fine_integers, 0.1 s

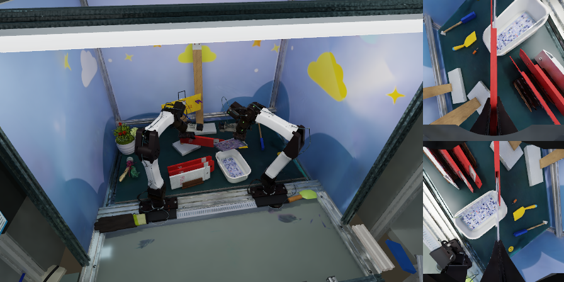R 185 -145 268, 40 13 -91, 88 -34 34, 1. L 285 79 223, 15 -56 -82, -88 31 -37, 9. Camera -795 143 1051, 77 -12 -62, -15 -99 0
18539,-14495,26761,23889,17191,6215,105,28486,7889,22318,15216,-23883,8593,858

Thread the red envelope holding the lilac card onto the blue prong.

16785,-15654,27906,23889,17299,6612,0,29514,9597,20826,16163,-24423,7622,0
